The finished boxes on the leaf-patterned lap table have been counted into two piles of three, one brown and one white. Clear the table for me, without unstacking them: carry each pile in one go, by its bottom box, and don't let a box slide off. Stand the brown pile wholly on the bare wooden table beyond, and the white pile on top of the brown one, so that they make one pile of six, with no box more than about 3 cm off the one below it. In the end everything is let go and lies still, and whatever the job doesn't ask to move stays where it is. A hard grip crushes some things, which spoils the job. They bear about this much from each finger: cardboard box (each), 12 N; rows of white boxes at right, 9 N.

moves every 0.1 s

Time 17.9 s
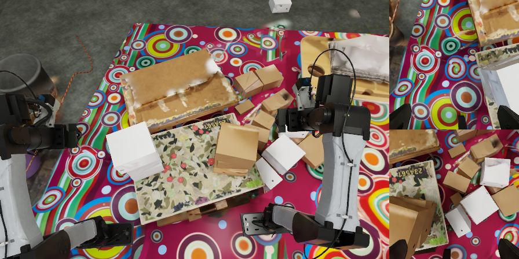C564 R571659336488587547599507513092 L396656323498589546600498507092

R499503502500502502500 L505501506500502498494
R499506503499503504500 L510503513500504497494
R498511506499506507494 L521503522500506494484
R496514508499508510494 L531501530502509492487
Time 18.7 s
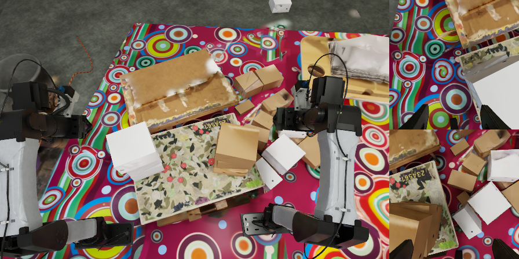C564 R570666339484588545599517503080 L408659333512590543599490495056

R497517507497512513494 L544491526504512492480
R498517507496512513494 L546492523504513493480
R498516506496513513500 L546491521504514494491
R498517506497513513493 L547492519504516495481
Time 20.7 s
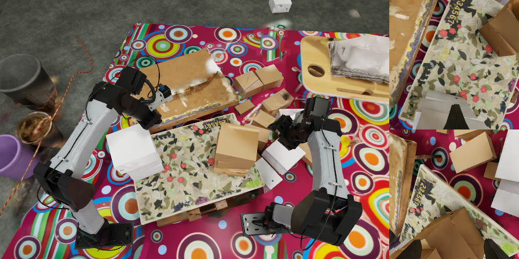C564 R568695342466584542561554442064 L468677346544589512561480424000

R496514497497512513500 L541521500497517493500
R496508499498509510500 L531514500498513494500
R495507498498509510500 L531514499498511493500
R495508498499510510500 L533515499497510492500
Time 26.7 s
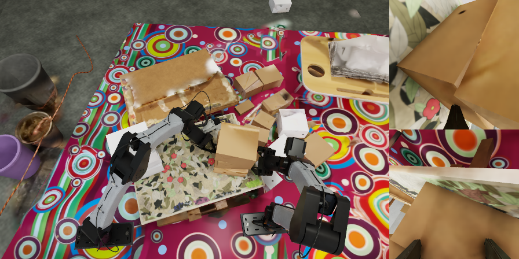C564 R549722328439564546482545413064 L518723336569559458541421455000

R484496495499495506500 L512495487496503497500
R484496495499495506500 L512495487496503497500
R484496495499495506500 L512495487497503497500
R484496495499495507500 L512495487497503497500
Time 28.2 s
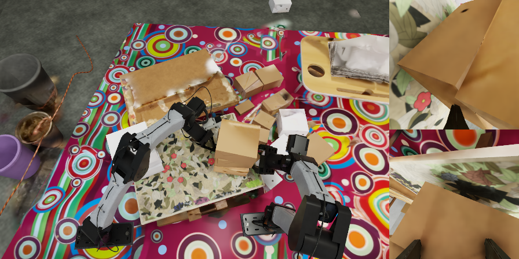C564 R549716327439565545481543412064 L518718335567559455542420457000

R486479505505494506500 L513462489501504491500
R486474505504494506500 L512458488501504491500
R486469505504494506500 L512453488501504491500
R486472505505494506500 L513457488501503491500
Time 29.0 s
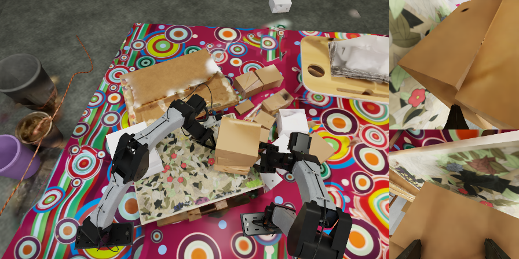C564 R549712327439565545481544412064 L518714335567559455541420457000

R486483505504494506500 L512466488501503492500
R486483505504494506500 L512466488501503491500
R486483505504494506500 L513466488501503491500
R484483510505494506500 L510464493500501491500
R481483515506493506500 L508461499500498491500
R475483522505492507500 L501467504499496493500
R470484525503492507500 L496472505498494494500
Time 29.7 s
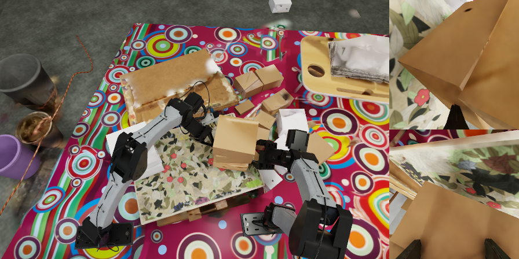C564 R547711332438564547484548414064 L516713339570559459543420458000

R464486529501492508500 L491474509499493495500
R460488532499492507500 L487476512499492496500
R466488524498493507500 L494475505499495495500
R465489524498493507500 L494474505499494495500
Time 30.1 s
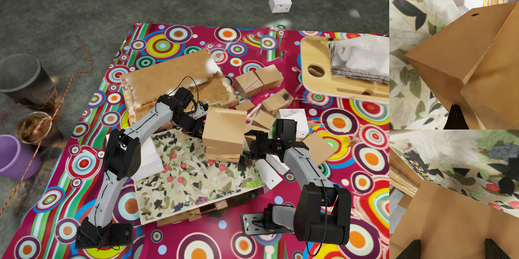C564 R540710340436563544487548413064 L509714348573560467548420463000

R462490527499493506500 L493474507500493494500
R462490528500493506500 L493472507499494494500
R460489528500492506500 L492470508499493494500
R458490529499492506500 L492471509500493493500
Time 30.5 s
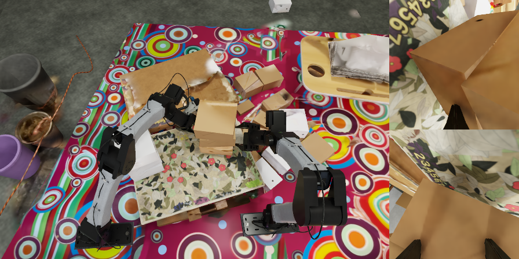C564 R533710349435563542489547412064 L502715356576560476552421467000

R460491527499492505500 L494471506500494493500
R457491527500492506500 L493470507499494493500
R455492528500492505500 L493471508499494493500
R457492525500492505500 L496471506500495493500
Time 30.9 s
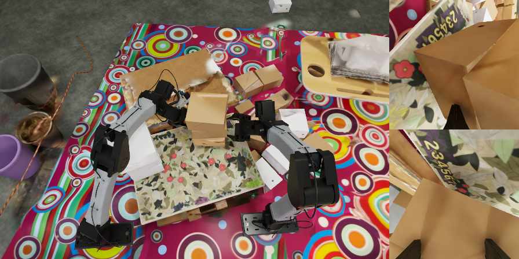C564 R525710358433563540491546412064 L494715364578560485555421472000

R456492524500492505500 L497471504500495493500
R457493521500492505500 L499470503500496493500
R457494520500492505500 L499470501499496493500
R463494513500492504500 L506469495500499493500
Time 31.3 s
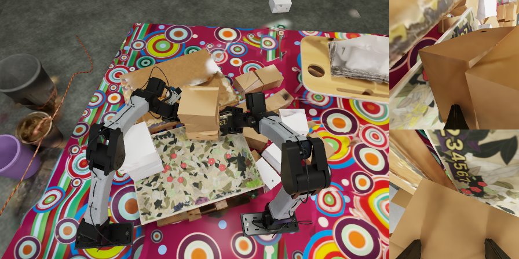C564 R518710366432563538492546411064 L487715371579561494558422477000

R465494510500492504500 L509470493500500492500
R466494508500492504500 L510470492500501492500
R465495507499492504500 L510471491500501492500
R466496505499492504500 L511471490500502493500
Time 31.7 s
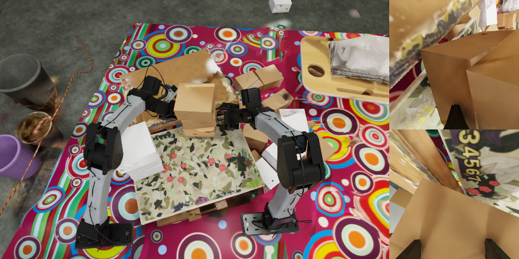C564 R515710369432563538494546411064 L484715374580561498559422480000

R468496504499493504500 L513471488500502493500
R469496503499493504500 L514471488500503493500
R469495503499493504500 L515471488500503492500
R468495503500492504500 L515471488500503492500
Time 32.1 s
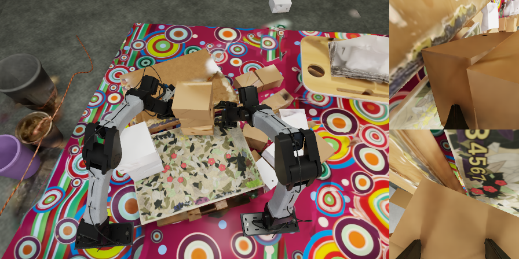C564 R513710371431563537494545411064 L482715376579561500560422482000

R469495503500492504500 L516471488500503492500
R471496500500493504500 L517472485499504492500
R472496498499493504500 L519472484500505492500
R473496497499493504500 L520472483500505492500
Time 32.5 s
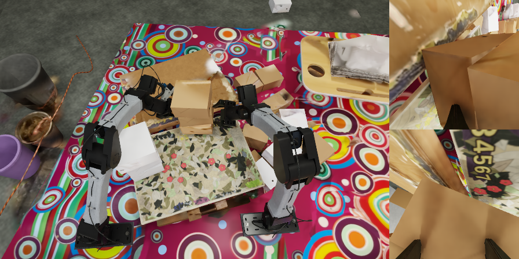C564 R512710372431563537494545411064 L481715377579561502560422483000

R473495497500493504500 L520472483500505492500
R473496497500493504500 L520472482500506492500
R473496496500492504500 L520472482500506492500
R474496496500492504500 L520472482500506492500
R473496496500492504500 L520472482500506492500
R471497500500493504500 L519462485502506492500
R468499504499493504500 L518451489505506491500
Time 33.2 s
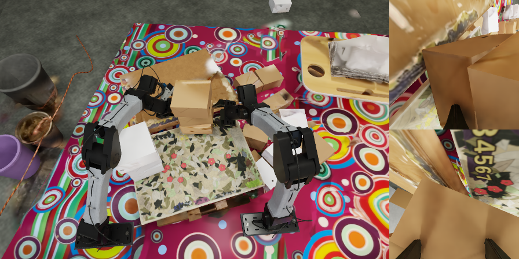C564 R512711373431563536494545411064 L480715377579561502560422483000

R462499510499492503500 L512455497505503491500
R457497514500492504500 L509458503505501491500
R449496517500491504500 L505469508503498491500
R444497519500491504500 L502478512501496491500
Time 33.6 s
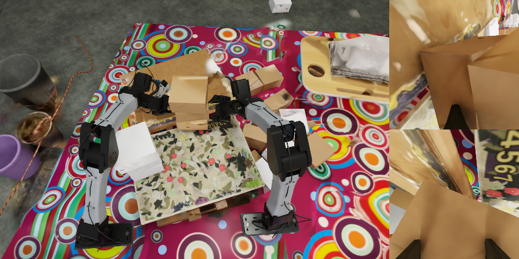C564 R506711380431563536495545411064 L474714383579561509561422485000

R451497512500491504500 L508480504500499492500
R448499509499490503500 L508482503499499491500
R444499512498490503500 L507483507499498491500
R447499508499490503500 L509484504499499491500
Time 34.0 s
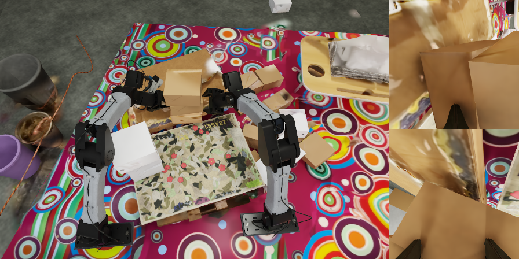C564 R499711388432564534498545411064 L467712389578559518562422489000

R442500505500489503500 L507489503497499491500
R441499506499489503500 L508493504497498490500
R436502508500488502500 L505498506497497490500
R433504505500487502500 L504503503495497490500
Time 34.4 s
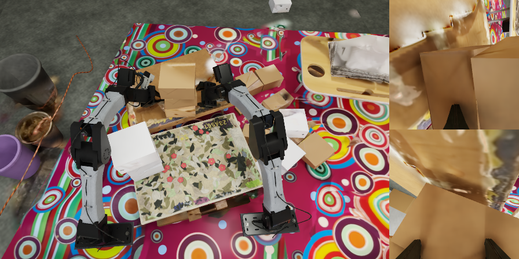C564 R492711396433566534500546411064 L460711397578556528560420492000

R433508499499487503500 L506509499493498491500
R433512496499487504500 L508513498492499491500
R436515492498487504500 L512516496493501492500
R439516489498487504500 L516516494493502492500
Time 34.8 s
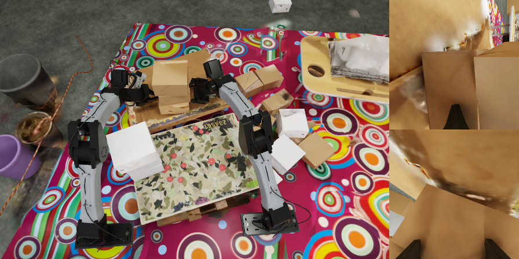C564 R485715403434568533503545411064 L452715402576554535558419498000

R445512485499487505500 L522513490494504492500
R449509481500488506500 L527510487495505493500
R453510476499488506500 L530509484495507493500
R454512474498488506500 L531508482495508493500
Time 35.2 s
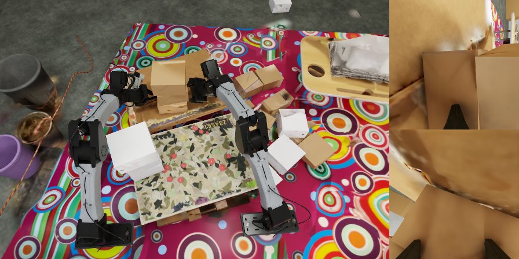C564 R483718405434567533503547412064 L450717404576553538558418499000

R455516471496488505500 L531510481494508494500
R456518469495488505500 L532512480494508494500
R457520469495488504500 L532512480494508494500
R457521468494488504500 L533511480494508494500
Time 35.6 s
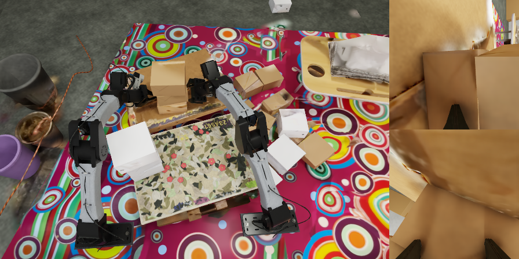C564 R483719405434567534503547412064 L450718404575553538558418500000

R458523467494488504500 L533511479494509494500
R458523467494488504500 L533511479494509494500
R458522466493488504500 L533510479494509493500
R459520466493488503500 L534508479494509493500
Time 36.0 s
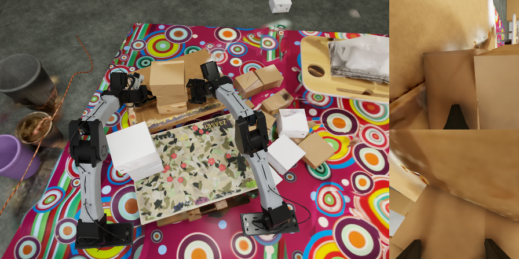C564 R482719406433566534503548412064 L449719405575553539558418500000

R459519466493488503500 L534508478494509493500
R459519467493488503500 L534508478494509493500
R459519467493488503500 L533508478494509493500
R459518467493488504500 L534507478494509494500
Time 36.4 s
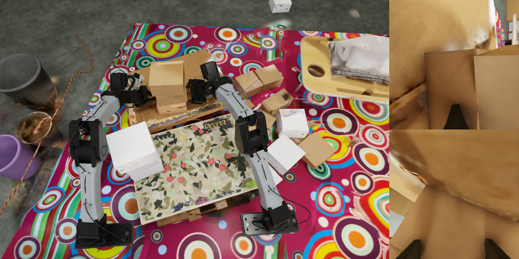C564 R482720405433567534503547412064 L449720404575553539558418500000

R459518468494489504500 L534506478494509494500
R459518468494489504500 L533506479494509494500
R470518476495492502500 L522504484495506495500
R482517485496495500500 L511503490496503496500
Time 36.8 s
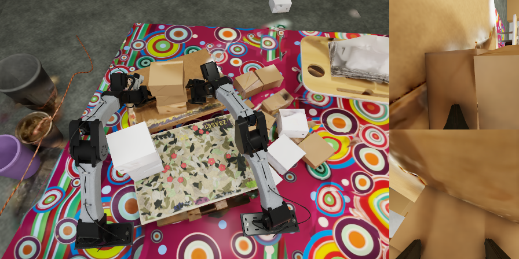C564 R482720405433567534503547412064 L449720404575553539558419500000

R490506490498497499500 L505502491497502497500
R498495495501498499500 L498501493497501498500
R503489498502499499500 L494501493497501499500
R507486497 L491494494499501498500
R510481497502498500500 L487487497501501498500
R516479495503495499500 L485485497
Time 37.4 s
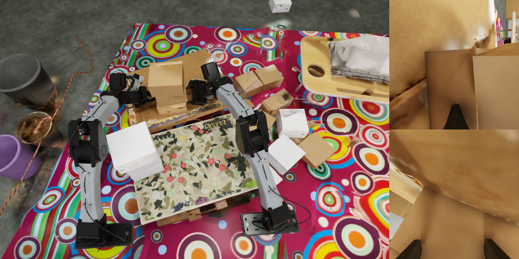C564 R484720404434568532504546411064 L449720403577553537557418500000

R522479495505494497500 L482482497502500500500
R527482491508490494500 L478483496503500501500
R528486486510487492500 L475485494503499501500
R525488479513481491500 L472487489503499501500
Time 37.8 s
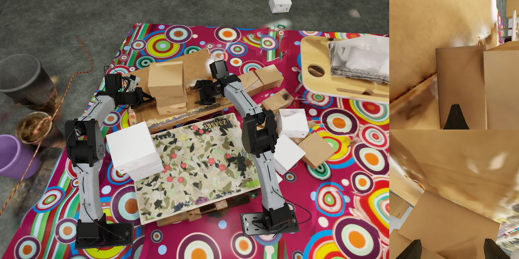C564 R493718401435570529512548413064 L444720402577553536557418500000

R522489474514478490500 L471491483
R518490471516475491500 L471492479501499502500
R514490471516474492500 L473492477
R510491471517472493504 L474490476502499502500
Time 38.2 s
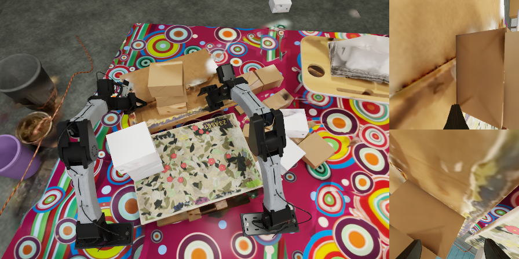C564 R499718392435573524531554422064 L437723396576554535557418502000

R507491470517472494500 L475488475502499502500
R503492469517472496500 L475486475502498503500
R500491470517472497500 L475486474502498503500
R496491471518472499500 L475486473501497503500
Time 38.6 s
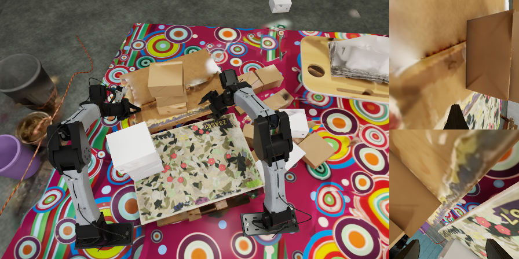C564 R502718380433573515554561442067 L429723387575556535559419504000

R493491472519471500500 L475487472501497503500
R489491472519471502500 L475489471500496503500
R487492473519472503500 L475490471500496503500
R484492474519472504500 L476491470500496503500
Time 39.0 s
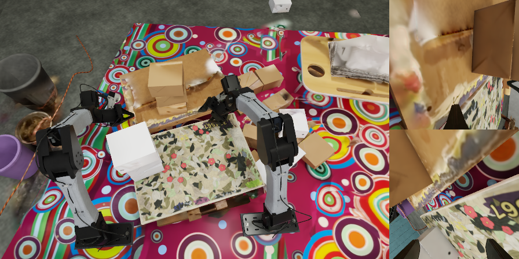C564 R503718372429570509564569465067 L423722379573558537560420506000

R480492473519472505500 L476492470500496504500
R477492473520472506500 L476492469499495504500
R476492473520472507500 L476493469499495504500
R476493473519473507500 L476494468498495504500
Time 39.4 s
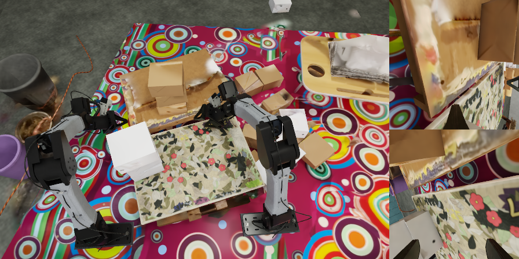C564 R498719365424565502565576493067 L417721371571559539561421510000

R475493474519473508500 L477495467498495504500
R474493475519474509500 L479496467498494504500
R473493476520474509500 L480496466497494505500
R473493476520475510500 L481497466497494504500
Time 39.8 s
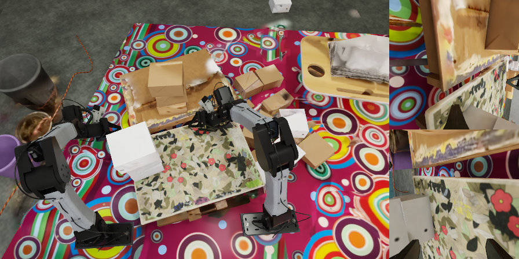C564 R492720358420560495558579520067 L411721362568561541562423515000

R473493476520475511500 L481498465497495504500
R473493476519476511500 L482500464497495504500
R473493476519476512500 L484500463497495504500
R473495476519476512500 L488500462497496503500
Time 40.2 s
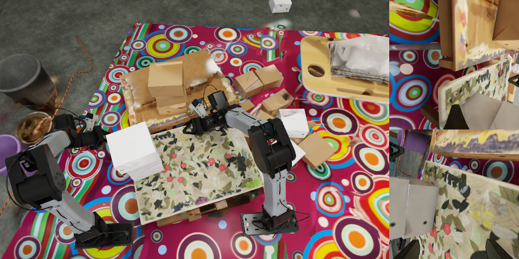C564 R486720354416554488545579542067 L407721353565563542562424519000

R473497476519477512500 L490501461497496502500
R473501476519477512500 L494503462498497501500
R475504476517478512500 L498504462498498500500
R482507480512483508500 L500502471
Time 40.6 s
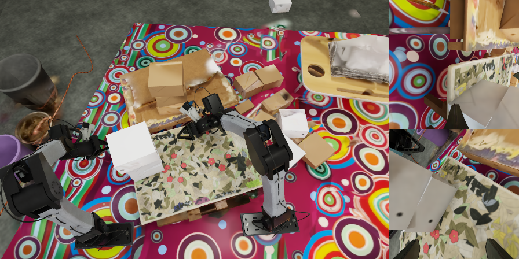C564 R479717349413545481522571567067 L405722342564564542561424523000

R484511481509485507500 L504501475499500499500
R485515482508487506500 L506501477
R485517482507487506500 L507501477500501498500
R487518482505488504500 L506500480
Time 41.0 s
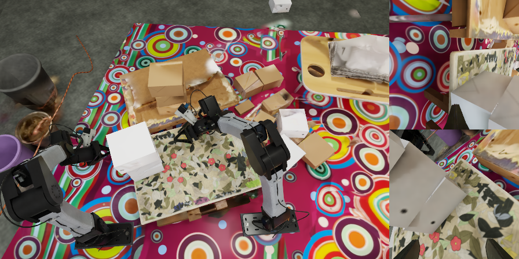C564 R475717346412541476509564576067 L407724337565564541561424522000

R489517484504490504500 L505500483501500498500
R489515486504491504500 L506499484500500498500
R490515485503491503500 L506499485500500498500
R490516485502491502500 L506499486501500498500
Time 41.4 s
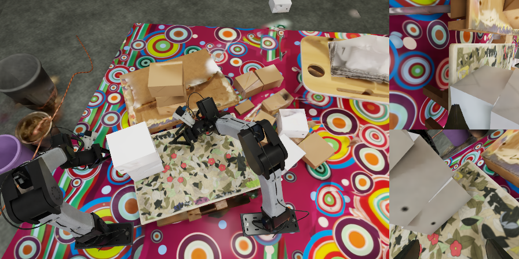C564 R473718345412539474503560580067 L408724334567563540560423522000

R490516486503491503500 L506500486
R491515488502493502500 L505499488501500498500
R493513490501494502500 L503498491
R494512490499495501500 L501497492
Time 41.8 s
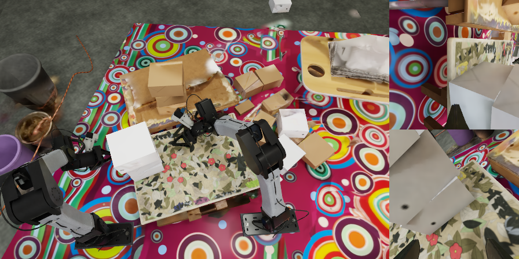C564 R472719344412538471498556582067 L410725333568562540559422520000

R495513490499496500500 L501498492
R495513491498496500500 L500498492
R495513491498496499500 L500498492
R496511492498497499500 L500498494
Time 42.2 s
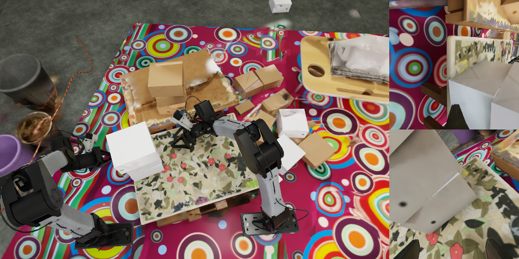C564 R471721342413538469496557582067 L410724332568561541559422520000

R498505496 L501499496
L501500497
hold
hold
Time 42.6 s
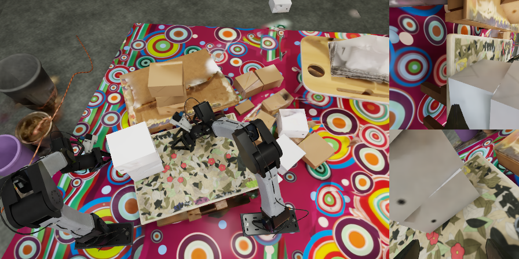C564 R471722341413538468495558582067 L410724331568561541558421520000

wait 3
R499499502
R499499502
R499499502
R499499502
R499499501
hold
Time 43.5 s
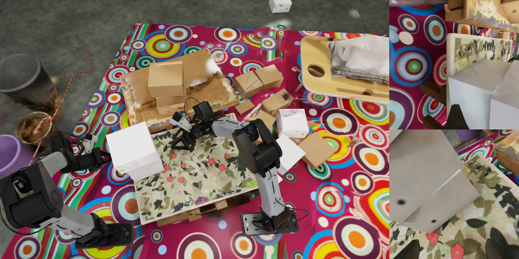C564 R471722341413538467495558582067 L410724331568561541558421520000

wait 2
R497500500503499502500 L500501499500497499500
R494500500505497503500 L499501498499495498500
R491502497508494505500 L502502495500493497500
R488504494511492507500 L504502494501493497500
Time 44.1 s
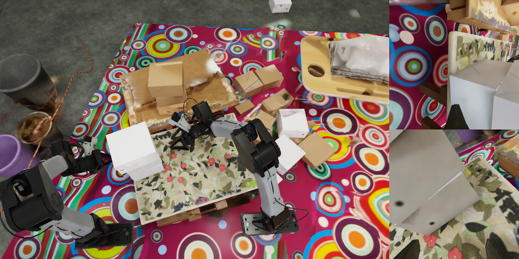C564 R469723341413537467491554584067 L410725329567560544557421522000

R486506490514489510500 L516503489500494496500
R484508485516487511500 L524504487500495495500
R486508486514488510500 L524504489499496494500
R488506488513490509500 L523504492497497494500
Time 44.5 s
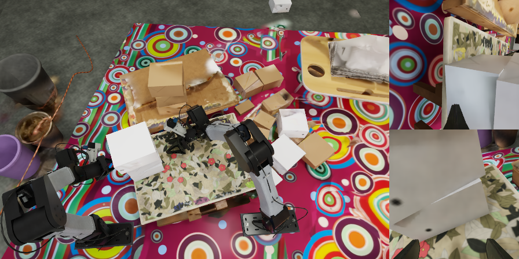C564 R464725338414533462476539589067 L416726325566557549554419522000

R489503491512492508500 L518504495497497495500
R490503492512492508500 L517503496497498495500
R488505491512491509500 L517503496498498495500
R485507491514490511500 L518504496498498495500
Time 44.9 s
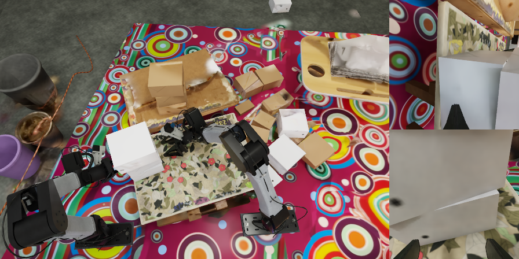C564 R460727336414531459467528590067 L420727323567555550551417522000

R487508491512490510500 L516503496498497495500
R491508489510491508500 L513502496497497495500
R496504493507494506500 L508501498497498496500
R498502495506496505500 L506501499498499497500
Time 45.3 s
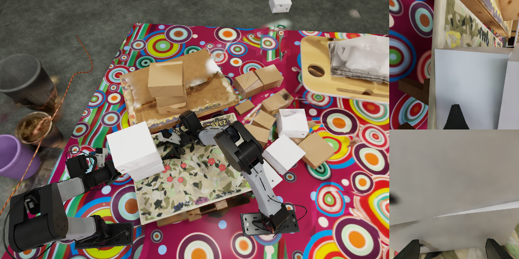C564 R457730334415528455457515589067 L424728322568552552547415524000

R498501496504497504500 L506500500
R496502494502498502500 L507500501
R495502492500498500500 L508500501
R495502492 L508500502
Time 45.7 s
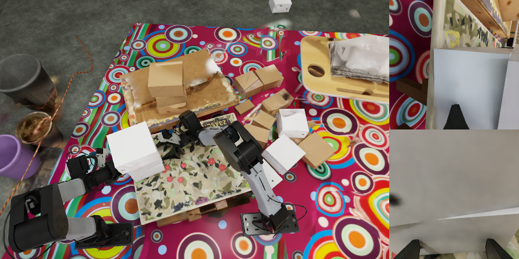C564 R456730334415527454456511589067 L425728322567552552546415525000

R494501491499498500500 L508498501500502498500
R493501488500497500500 L510497500500503497500
R492500486500496500500 L511496500501504497500
R492500487500496501500 L511496500501504497500
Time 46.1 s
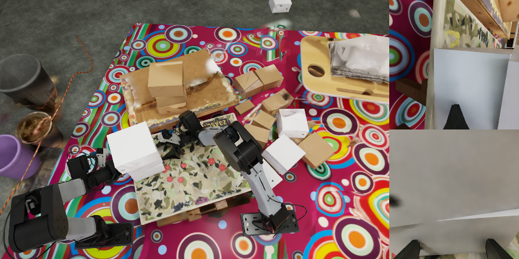C564 R456730334415527454456511589067 L425728322567552553546415525000

R493500487500497501500 L510496500501504497500
R493500487500497500500 L510496500501504497500
R493501487499497500500 L510496500501504497500
R493500487499497500500 L510496500501504497500
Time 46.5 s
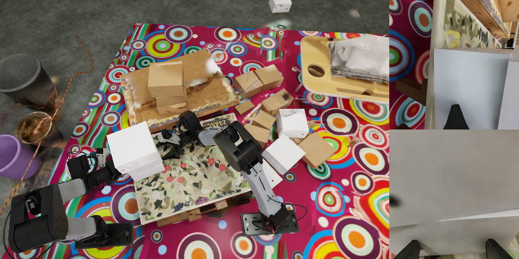C564 R456730334415527454455511589067 L425728322567552553546415526000

R493501487499497500500 L511496500501504497500
R493500487500497500500 L510496500501504497500
R493500487499497500500 L510496500501504497500
R492484487501496502500 L510486503504506496500
R490467487503496503500 L510476507506507496500
R491459488503496504500 L510466508507507496500
R490450490505497504500 L509457511509507497500
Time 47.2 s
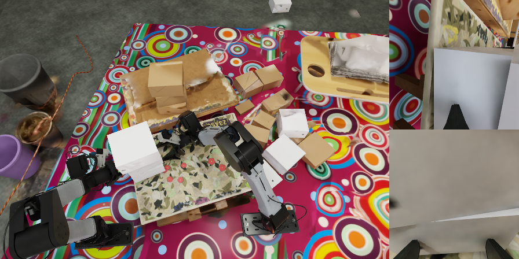C564 R456729332416527453455514588067 L425726321568553551546415528000

R490447491505497505500 L508457512509507497500
R490449491505497505500 L509460511509507497500
R490459491505497505500 L509470511508506497500
R490466491505497505500 L509476510508506496500
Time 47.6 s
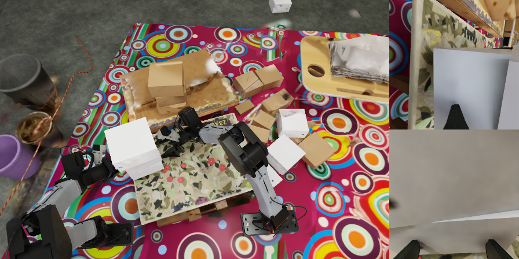C564 R456721333416527453455513588067 L425719321568552552547415525000

R490471490504497504500 L509481509506506496500
R490472490504496504500 L509482509506506496500
R490472490504496504500 L509482509506506496500
R490472491505497505500 L509482509506506496500
